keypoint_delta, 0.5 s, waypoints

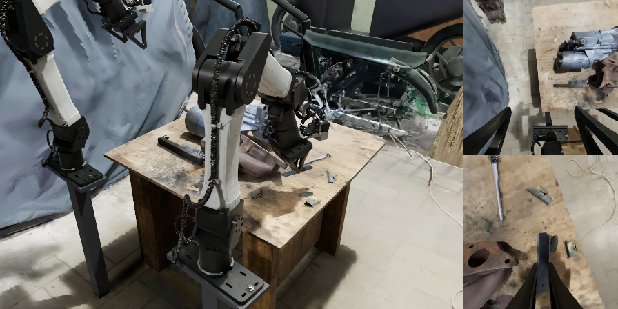R 167 527 870, 30 94 17, 48 1 -88, 17. L -291 284 1186, 31 89 35, 73 2 -69, 94. Camera 602, 0 49 87, 100 0 0

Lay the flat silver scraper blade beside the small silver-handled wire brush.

R556493557502501491496501502 L500500500
